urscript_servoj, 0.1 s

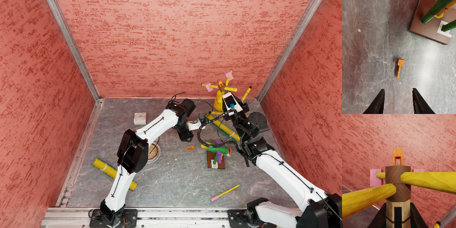R joints 19 68 49 28 5 -33, 395 -182 378, 96 25 16, 13 -84 54, 28. L joints -39 128 117 -66 15 34, 352 -35 115, 1 -34 -94, -97 -24 8, 39. Camera -116 61 883, 63 -1 -77, 0 -100 1
servoj([0.3302, 1.1849, 0.8539, 0.4907, 0.0811, -0.5677]) # right
rq_move(180) # right
servoj([-0.6810, 2.2275, 2.0502, -1.1528, 0.2653, 0.5970]) # left
rq_move(149) # left

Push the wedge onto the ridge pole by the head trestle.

rq_move(255) # right
servoj([-0.7127, 2.2949, 2.0617, -1.1284, 0.2217, 0.6691]) # left
rq_move(150) # left
